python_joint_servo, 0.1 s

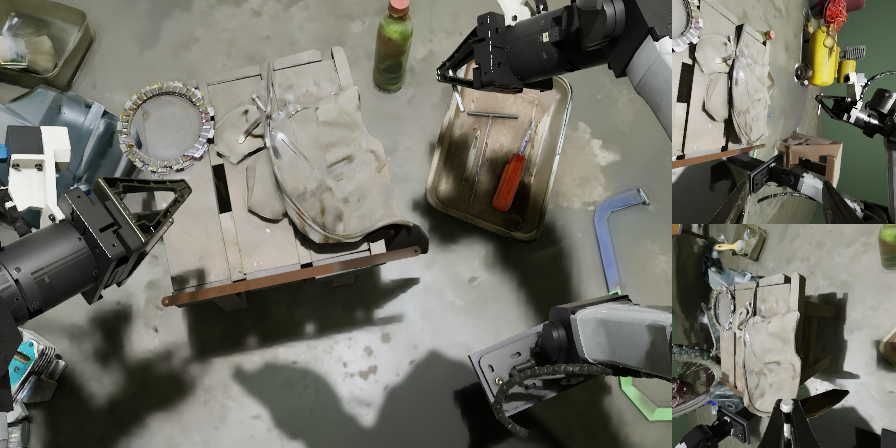R joints -11 80 73 -61 -37 9, 316 -216 458, 40 54 -75, -7 -79 -61, 7. L joints -7 69 68 -51 51 -37, 263 93 528, 29 -82 -50, 2 -51 86, 54. Camera 61 18 1054, 24 -10 -97, -38 -92 0
right.servo_j([-0.185, 1.401, 1.274, -1.069, -0.644, 0.153])
right.gripper.move(0.007)
left.servo_j([-0.128, 1.198, 1.194, -0.894, 0.886, -0.646])
left.gripper.move(0.054)

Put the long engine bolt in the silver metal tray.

right.servo_j([-0.304, 1.429, 1.326, -1.056, -0.506, 0.057])
right.gripper.move(0.000)
left.servo_j([-0.051, 1.189, 1.225, -1.112, 0.984, -0.525])
left.gripper.move(0.056)
